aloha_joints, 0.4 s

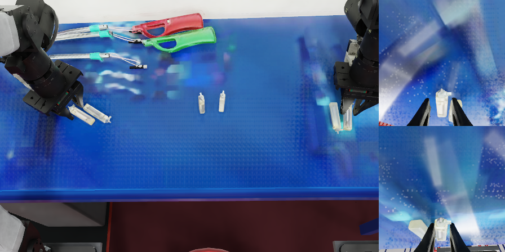R joints 6 115 76 -67 -4 15, 287 -266 14, -29 4 -96, -16 -99 1, 21. L joints -1 106 66 -56 8 -59, 297 278 19, -9 -14 -99, 84 -54 0, 29. Camera -32 15 702, 39 4 -92, 0 -100 -5
[-0.026, 1.847, 1.157, -0.969, 0.146, -1.025, 0.31, 0.109, 2.000, 1.321, -1.177, -0.074, 0.259, 0.22]

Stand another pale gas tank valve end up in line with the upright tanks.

[-0.034, 1.865, 1.146, -0.947, 0.140, -1.051, 0.31, 0.108, 2.004, 1.319, -1.168, -0.075, 0.256, 0.21]
